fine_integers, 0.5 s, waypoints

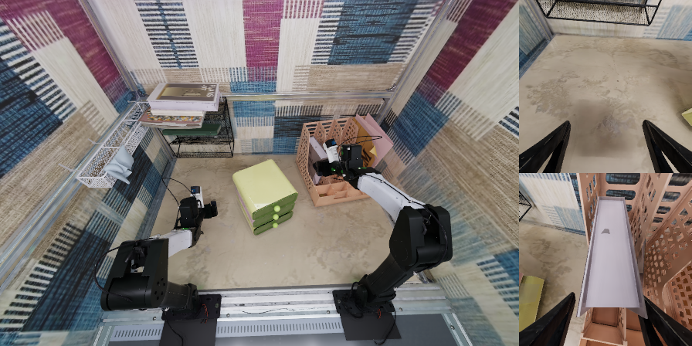R 507 -241 182, 77 24 -60, 28 -96 -3, 79. L 388 312 68, 84 2 -53, 4 -100 3, 94. Camera -43 58 805, 63 -1 -78, -3 -100 -1
50743,-24140,18192,-26503,-3530,-13265,7895,38788,31248,6754,27500,799,15152,9378

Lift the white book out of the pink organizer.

53112,-23850,18553,-26386,-3229,-13971,3797,38789,31249,6755,27500,800,15152,9379
